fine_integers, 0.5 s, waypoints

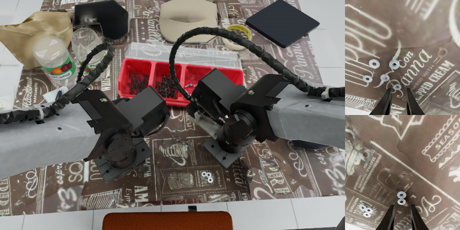R 209 -132 23, 2 2 -100, 64 -77 0, 23. L 189 78 20, 1 -1 -100, 50 -87 1, 23. Camera 54 0 559, 43 -4 -90, -5 -100 2
20938,-13231,2318,-29411,-10638,-474,2324,18888,7825,2011,30212,8114,101,2286

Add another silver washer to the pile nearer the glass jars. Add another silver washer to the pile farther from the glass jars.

20319,-13602,918,-29639,-10725,487,2376,18508,8243,611,30611,8221,-223,2430
